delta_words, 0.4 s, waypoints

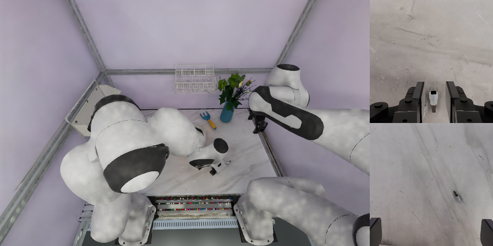R 356 574 455, 0 100 1, 0 1 -100, 85. L 112 830 346, -12 98 15, -78 0 -62, 20. Camera 893, 0 77 63, 100 0 0

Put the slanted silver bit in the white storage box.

L left 6 down 40 away 7 tipnear 4 tipright 3 open 1
